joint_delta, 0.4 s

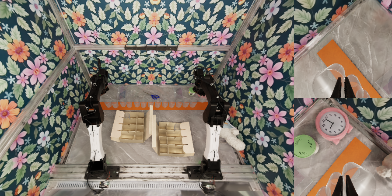R joints -1 135 132 -70 26 43, 520 -391 140, 25 -44 -86, -76 -64 11, 6. L joints 4 135 131 -68 -24 -40, 519 415 140, 24 45 -86, 75 -65 -12, 6. Camera -125 41 883, 63 0 -78, 0 -100 0

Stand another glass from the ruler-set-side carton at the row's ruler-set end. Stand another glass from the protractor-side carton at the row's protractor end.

R492486387630481493495 L505503430591526497495
